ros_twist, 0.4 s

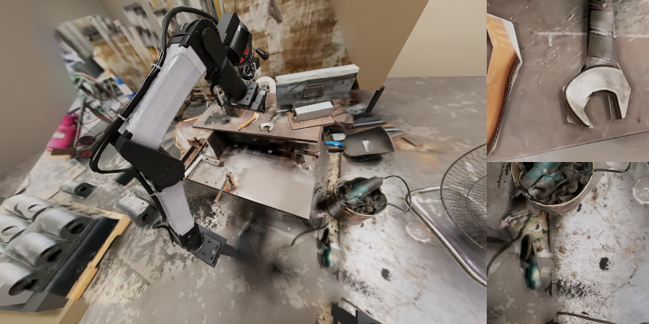R 277 -357 300, 46 -1 -89, 1 -100 1, 92. L 438 216 294, 50 -7 -86, -16 -99 -1, 90. Camera 53 3 549, 49 41 -77, 42 -88 -21

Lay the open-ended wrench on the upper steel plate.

right_twist: {linear: {x: 0.000, y: 0.000, z: 0.000}, angular: {x: 0.00, y: 0.00, z: 0.00}}
right_gripper: {position: 0.092}
left_twist: {linear: {x: -0.001, y: -0.001, z: -0.002}, angular: {x: 0.01, y: 0.00, z: 0.01}}
left_gripper: {position: 0.091}
